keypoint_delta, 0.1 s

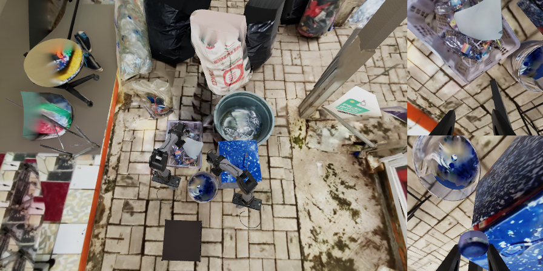R 109 1707 365, 2 100 -8, 70 5 71, 33. L -189 1685 579, 0 100 6, 72 4 -69, 45. Camera 1748, 0 93 36, 100 0 0

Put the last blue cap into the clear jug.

R469513498490501516483501505 L501484500510500503503500508
